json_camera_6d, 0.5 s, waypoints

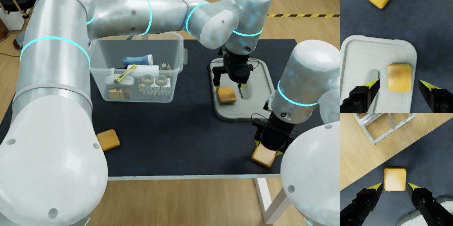R 310 111 891, -1 65 76, -85 -41 34, 54. L 215 -94 1041, -1 65 76, -99 8 -8, 81. Camera 795, 1 -65 -76
{"right": {"position": [0.310, 0.111, 0.891], "rotation": [-0.530, 0.643, -0.553, -0.848, -0.409, 0.337], "gripper": 0.054}, "left": {"position": [0.215, -0.094, 1.041], "rotation": [0.118, 0.759, -0.640, -0.993, 0.084, -0.083], "gripper": 0.081}}

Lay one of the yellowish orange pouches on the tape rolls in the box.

{"right": {"position": [0.310, 0.111, 0.891], "rotation": [-0.530, 0.643, -0.553, -0.848, -0.409, 0.337], "gripper": 0.054}, "left": {"position": [0.214, -0.083, 1.056], "rotation": [0.125, 0.756, -0.642, -0.992, 0.088, -0.091], "gripper": 0.082}}
